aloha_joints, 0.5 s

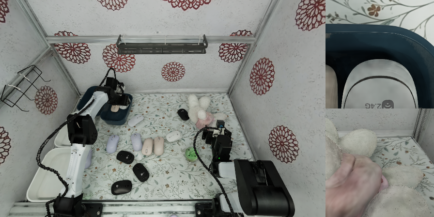R joints -4 86 13 55 7 -2, 361 -346 123, 95 -18 -24, -17 -98 7, 91. L joints -7 155 144 -51 10 -1, 616 197 52, 45 -24 -86, -20 -97 16, 59. Camera -59 -62 796, 64 0 -77, -1 -100 0
[-0.116, 2.710, 2.520, -0.885, 0.169, -0.013, 0.65, -0.062, 1.493, 0.233, 0.955, 0.120, -0.030, 1.00]

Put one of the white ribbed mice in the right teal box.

[-0.114, 2.781, 2.589, -0.894, 0.171, -0.029, 0.50, -0.062, 1.493, 0.233, 0.955, 0.120, -0.030, 1.00]
